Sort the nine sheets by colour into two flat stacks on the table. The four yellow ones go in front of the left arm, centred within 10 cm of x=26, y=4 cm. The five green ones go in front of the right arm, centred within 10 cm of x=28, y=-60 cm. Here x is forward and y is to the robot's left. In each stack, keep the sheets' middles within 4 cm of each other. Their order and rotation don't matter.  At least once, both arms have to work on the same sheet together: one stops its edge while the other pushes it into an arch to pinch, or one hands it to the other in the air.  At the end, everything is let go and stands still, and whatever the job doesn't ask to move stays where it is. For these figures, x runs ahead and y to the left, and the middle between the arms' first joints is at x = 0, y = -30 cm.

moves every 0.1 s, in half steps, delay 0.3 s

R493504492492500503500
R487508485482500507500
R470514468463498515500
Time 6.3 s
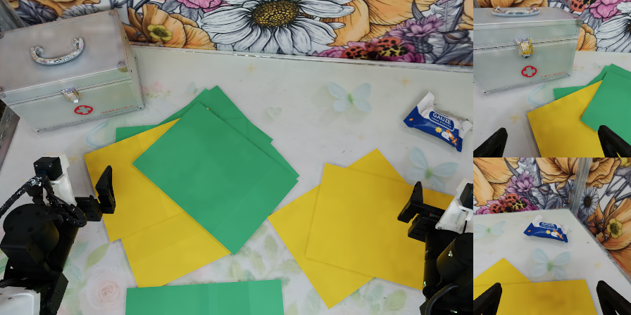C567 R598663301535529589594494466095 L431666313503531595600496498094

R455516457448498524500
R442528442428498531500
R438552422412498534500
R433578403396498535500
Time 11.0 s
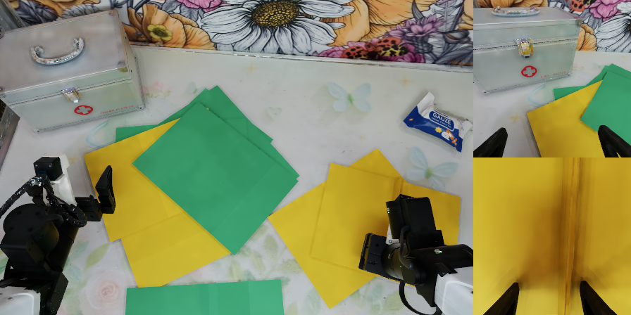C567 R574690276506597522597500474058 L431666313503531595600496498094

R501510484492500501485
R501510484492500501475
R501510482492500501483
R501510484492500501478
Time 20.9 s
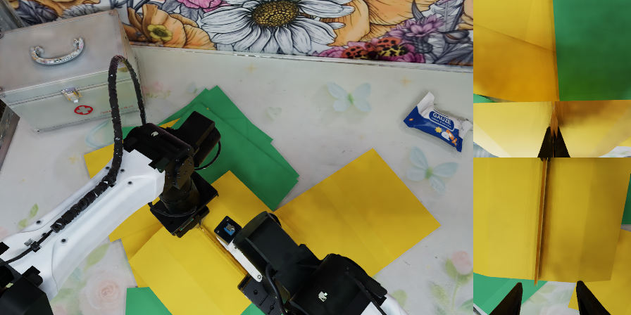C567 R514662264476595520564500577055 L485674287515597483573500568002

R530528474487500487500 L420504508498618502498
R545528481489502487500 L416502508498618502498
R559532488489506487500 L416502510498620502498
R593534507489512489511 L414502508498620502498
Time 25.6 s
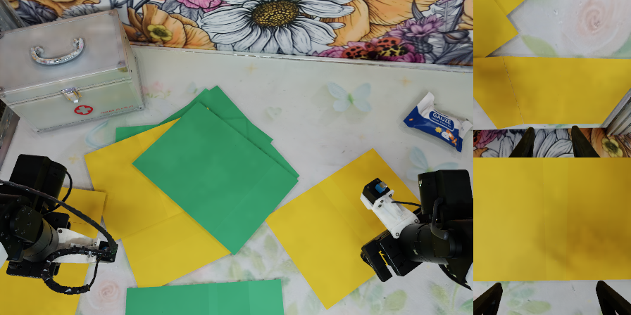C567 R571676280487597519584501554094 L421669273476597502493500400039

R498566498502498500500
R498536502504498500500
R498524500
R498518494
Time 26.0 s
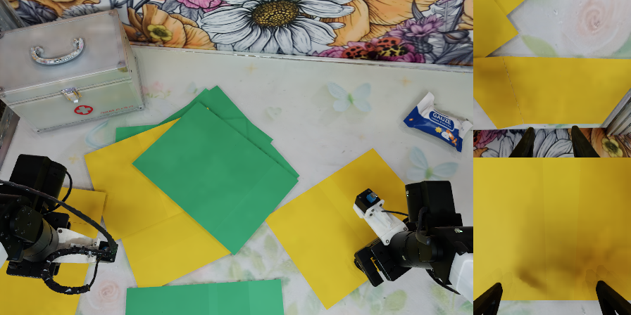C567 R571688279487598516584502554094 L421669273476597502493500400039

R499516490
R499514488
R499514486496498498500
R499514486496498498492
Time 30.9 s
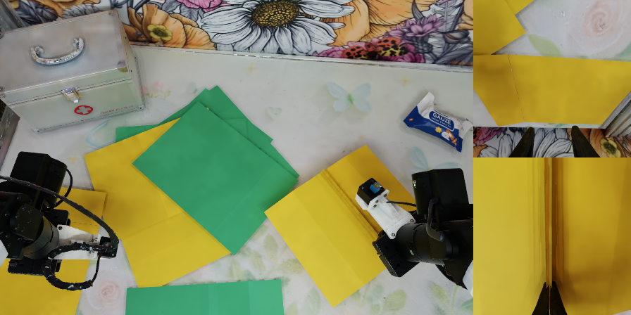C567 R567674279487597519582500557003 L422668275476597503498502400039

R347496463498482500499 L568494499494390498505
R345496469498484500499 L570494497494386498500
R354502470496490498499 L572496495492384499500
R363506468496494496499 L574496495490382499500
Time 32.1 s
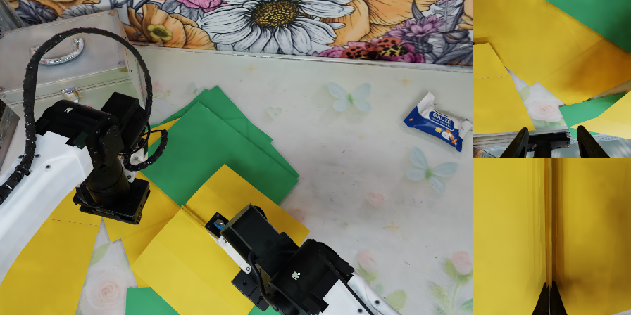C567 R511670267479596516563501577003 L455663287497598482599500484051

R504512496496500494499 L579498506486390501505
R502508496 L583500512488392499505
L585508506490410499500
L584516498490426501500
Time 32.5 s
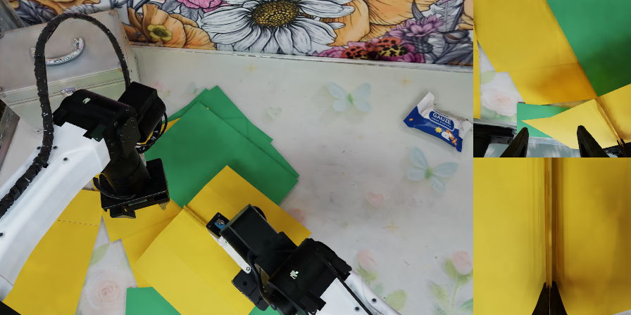C567 R511671267481597515564501577003 L467661290509598482593498536052

L569522489490450501500
L553524484492468501500
L527520490492480501500
L511520491492486503500
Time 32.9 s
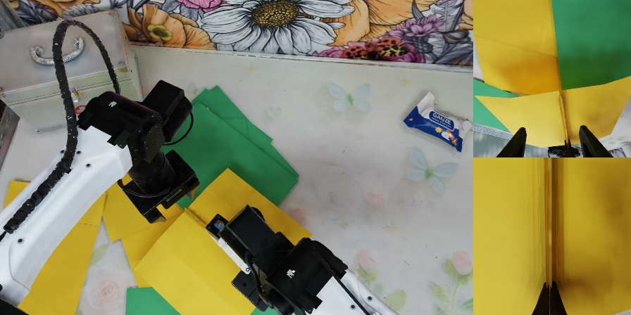C567 R511672267482597514564501577003 L479661291517597485572498569055

L501520490492492503500
L499520490492494503500
L499520488492496503500
L499518488492498503500
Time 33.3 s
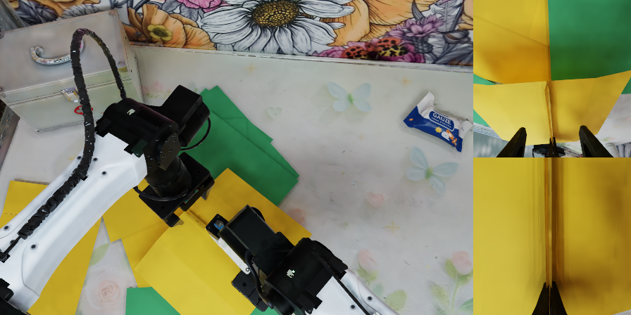C567 R511672267482597514564501577003 L485661290519597487565497576055

L499516488492498503500
L499512492494500502500
L500508494
L500504496
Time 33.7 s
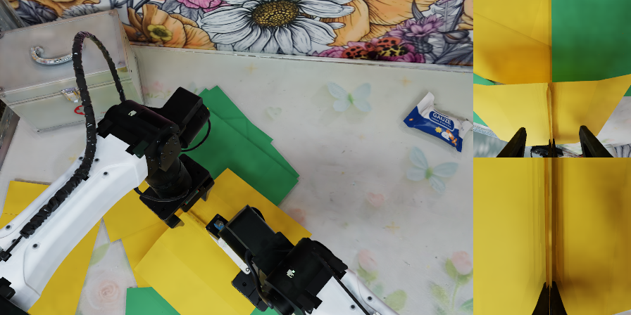C567 R511672267482597514564501577003 L485662290519597486564498577055

L498500496
hold
hold
hold
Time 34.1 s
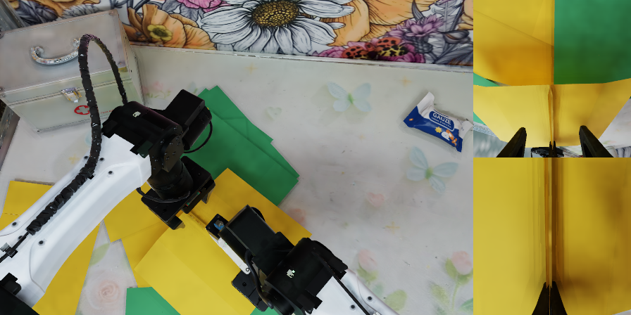C567 R511672267482597514564501577003 L485664289518597484564500577055

hold
hold
L506512496
L511526491
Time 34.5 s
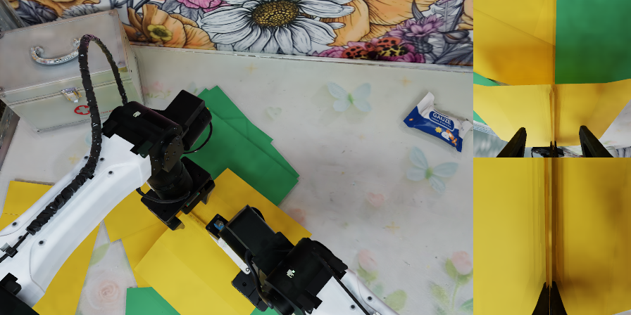C567 R511672267482597514564501577003 L485664289518597484564501577055

L517544489
L520550495
L518542505508498495500
L515530513508496495500
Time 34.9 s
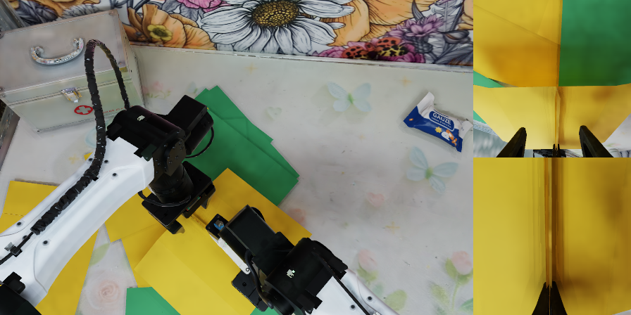C567 R511672267482597514564501577003 L485666287517597481564504576055

L513514517510496495493
R498496502 L509508517508498495493
R496496502 L507506514506498498478
R496496502 L503504510506498498482
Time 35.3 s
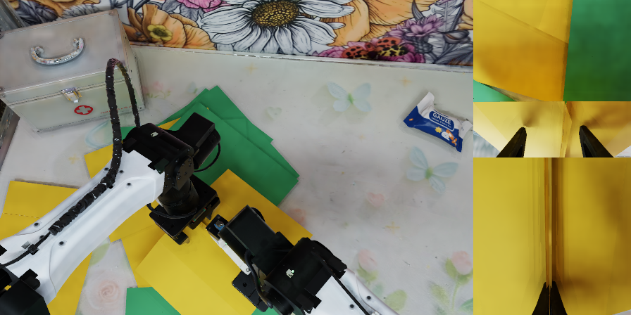C567 R512672266483598514564500577003 L486673285516597481565504576054

R496496504 L501504508504498500472
R496496504 L500504506502498500481
R496496506 L498502504502498502477
R496496506 L498502502502500502486
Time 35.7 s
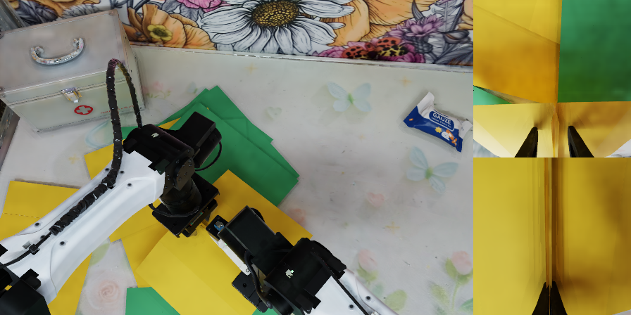C567 R512672266483598513564500577003 L487673286518597483564501577027

R496496504 L498502502
R496496504 L496502502
R496496504 L496502502
R496496504 L496502502
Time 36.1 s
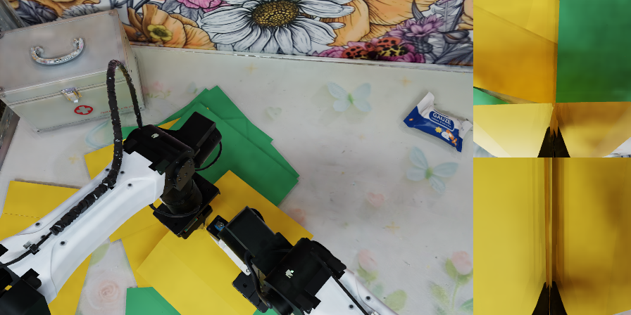C567 R512672266484598513564500577003 L488674286519597483564501577002

R496496504 L498502502
R496496504 L498502502
R496496504 L496502502
R496496504 L496502502
R496496504
R496496504
R496496502
R494496502
R494496502
R496496504502500502520
R496496504502500502520
R498496502502500502533
R513504487496500494519 L510492499498500494498
R530502474491500491515 L514490499497500492498
R540498465491500491505 L514490497497500492498
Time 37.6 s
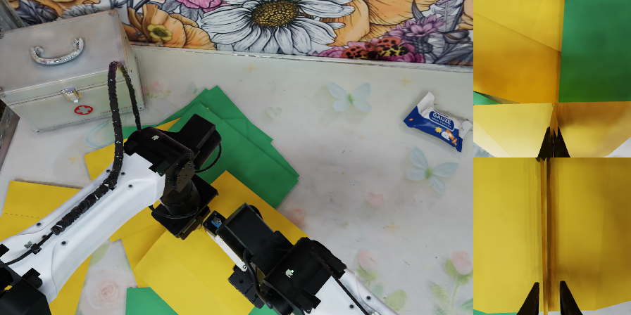C567 R509671269479596517564500577025 L486675287516598485564502577002

R553486454491500491511 L504490500498510494498
R566480443491500491509 L494492502498522494498
R566486441489500489510 L472494504498548496498
R560496446487500487505 L452502503496570498498
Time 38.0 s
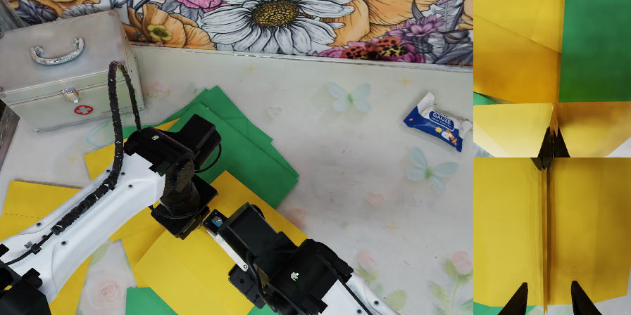C567 R510668268478596519564500577046 L486675287516598485564502577002

R545512459487500487500 L434504505496588500498
R536524467487500485500 L424504505496600502498
R530530474487500487500 L420502504498610502498
R527528478489500487500 L418502506498614504498
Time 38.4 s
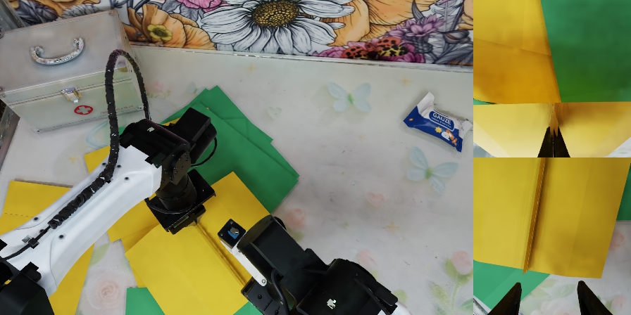C567 R515661263476595520564499577056 L483674288515597482580499560002

R525526478489500489500 L416502506498616504498
R525526480489500489500 L416502508498616504498
R508526475489508489505 L416502504498618504498
R490524475489518489505 L414502502498618504498
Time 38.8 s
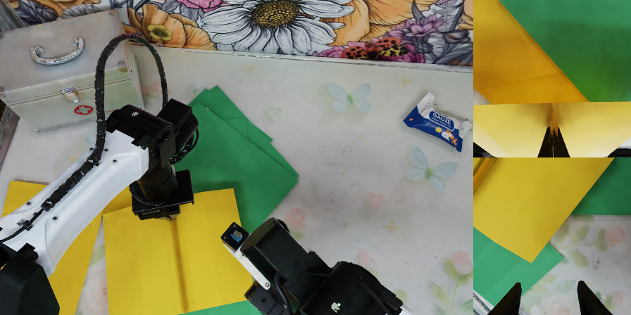C567 R517661262478596519564500577056 L472674290505597478599499515002

R455530461487542487512 L413502494496618504498
R428540449483562485510 L413496492500618502498
R404540443481582485517 L415486490506616498498
R398538441481598485512 L419480488508616495498
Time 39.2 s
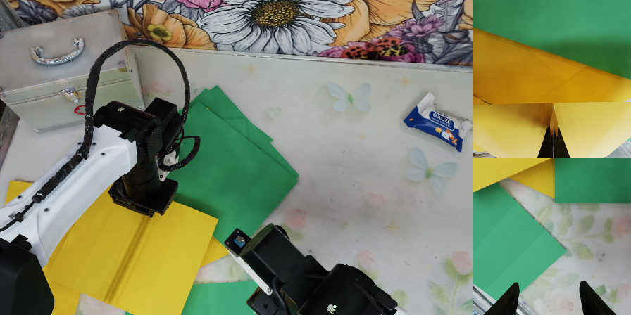C567 R518664258483597514567501574063 L460676291491597478592500461002

R402538443481604487516 L420482478508616495498
R410538442481602487510 L422488470508618497498
R436532452485584489509 L419494456508608497498
R455524463487566491500 L416496454508600497498
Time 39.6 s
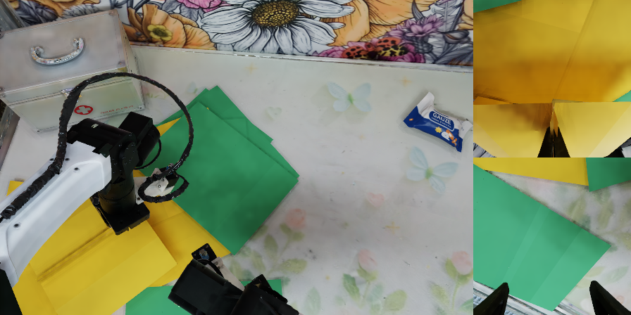C567 R501671248493600507586503551083 L447676287481597483558497419002

R480514475491544493500 L415512460508574497498
R491508487494528494500 L415532466508554499498
R497506492496516494500 L435554483508534499498
R498506494498510494500 L454566497508524499498
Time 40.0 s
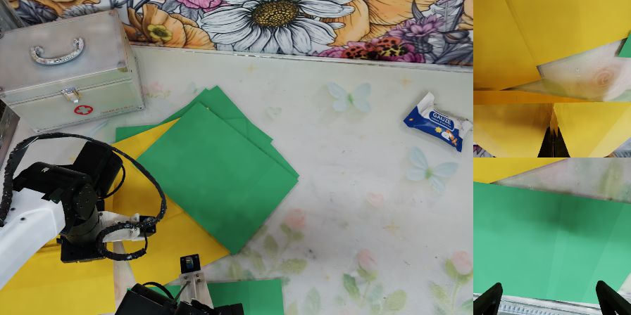C567 R490675241498600502599502517094 L433676277478597494513497401002

R498508494500506494500 L477550516510516499498
R498508496500504494500 L489536521510510499498
R500508496 L497520520508506499519
R500504498 L499512510506502500519
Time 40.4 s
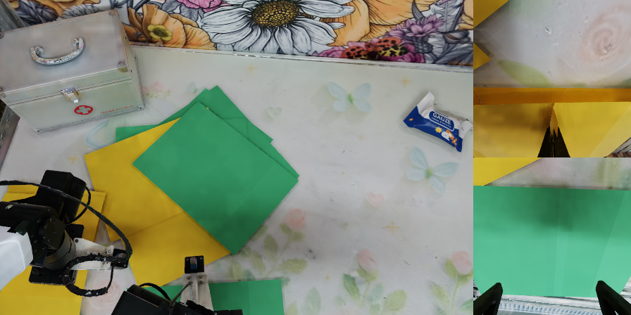C567 R489675240498600500600502509094 L422684270477597497497496400002

L498506502504500500533
L498506498502500500520
L498486496500500500511
L498468496
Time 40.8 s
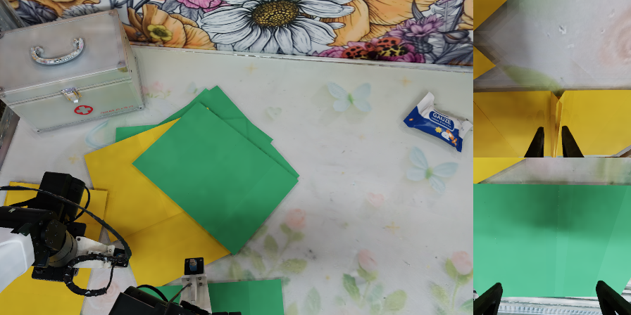C567 R489676239500600499600500507094 L422687273478597502493500400024

L498428496
L498392502
L498390502
L497412488
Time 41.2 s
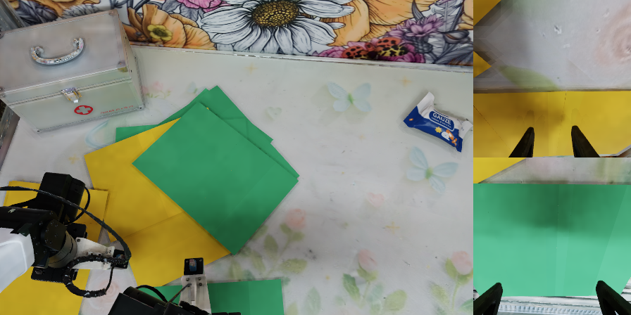C567 R489676239500600499600500507094 L422686273478597500493499400039

L496454476492498501500
L496478474492498501500
L497486484
L497486492
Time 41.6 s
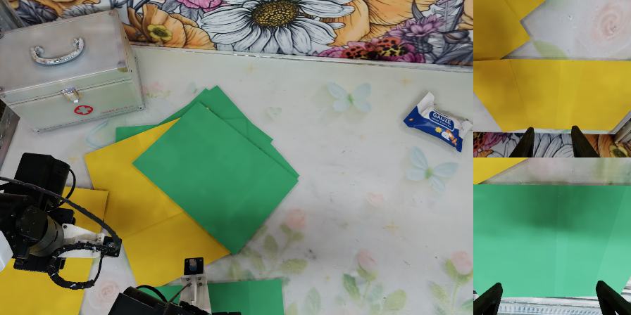C567 R489676240501600500600499507094 L422671276478597505492503400039

L498486498
L498486500
L498488502
L498492502
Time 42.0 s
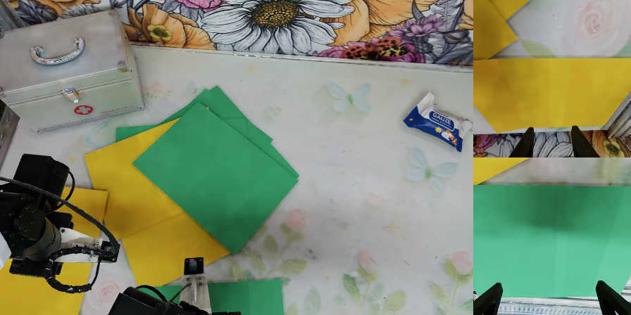C567 R489676240501600500600499507094 L422670273478597501492499400039

hold
hold
hold
hold
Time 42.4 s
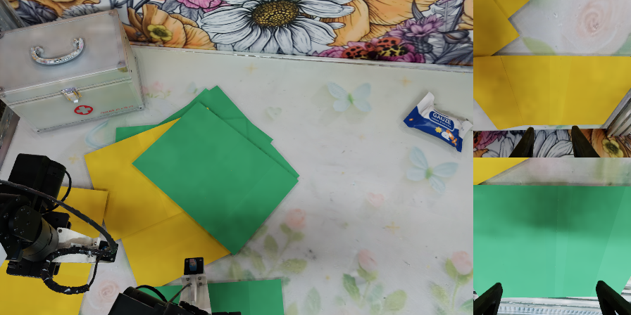C567 R489676240501600500600499507094 L422669273478597502493500400039

R498516498
R496532496
R493560492
R495586490
R497586490
R496570496
R494542500
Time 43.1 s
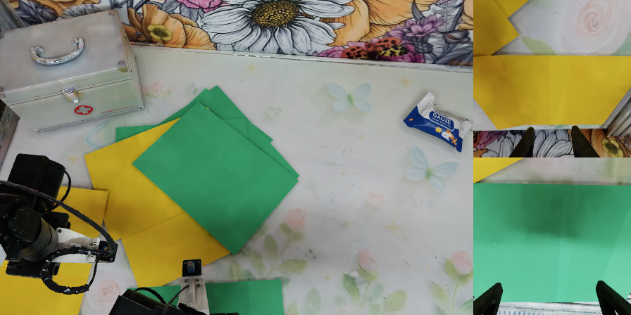C567 R488681239501600500600499508094 L422669273478597502493500400039

R496526502500504504500
R500518500
R504516500
R508514497
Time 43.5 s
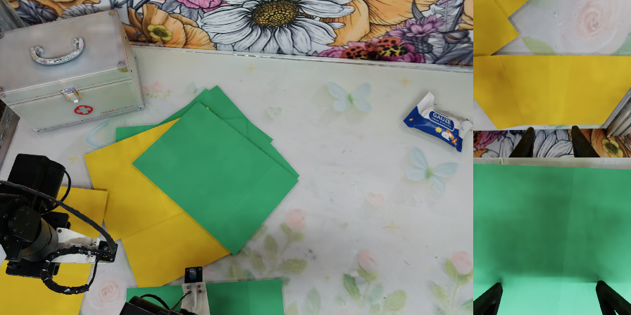C567 R488690238502600499600498509094 L422669273478597502493500400039

R508512497
R510512497498504498492
R510512497498504498492
R510510497498504498490
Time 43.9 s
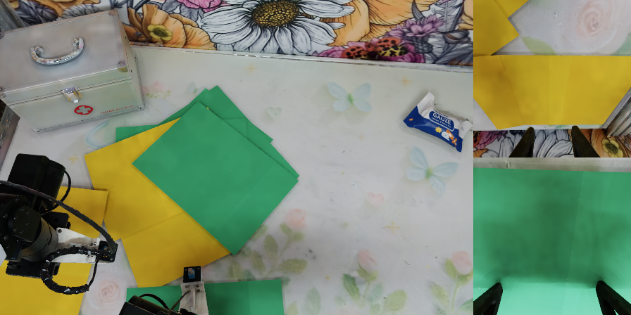C567 R487691238501600500600499509094 L422669273478597502493500400039

R510510497498502496494
R512510495498502496489
R512510495498502496491
R512510495498502496486
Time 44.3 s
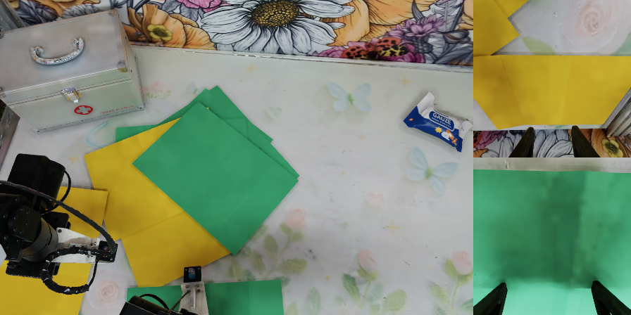C567 R487691238500600500600500508083 L422669273478597502493500400039

R514510495498500496491
R512510495498500496484
R512510495498500496489
R510512495498500496482
